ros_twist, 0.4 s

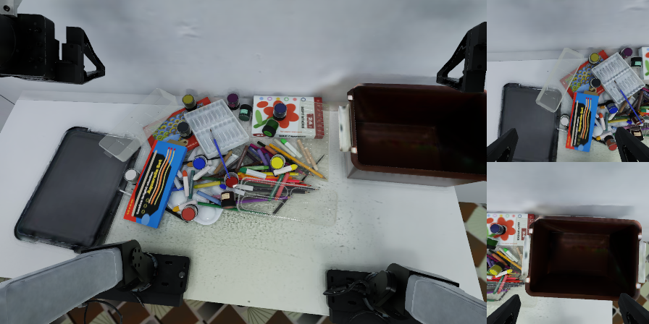R 288 -278 303, 46 1 -89, 3 -100 1, 95. L 284 295 303, 46 2 -89, -2 -100 -4, 95. Camera 50 2 557, 36 8 -93, 8 -100 -5

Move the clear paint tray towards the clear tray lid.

right_twist: {linear: {x: -0.018, y: 0.191, z: -0.169}, angular: {x: -0.35, y: 0.04, z: 0.98}}
right_gripper: {position: 0.095}
left_twist: {linear: {x: 0.101, y: 0.046, z: -0.233}, angular: {x: 0.16, y: 0.02, z: -0.54}}
left_gripper: {position: 0.095}
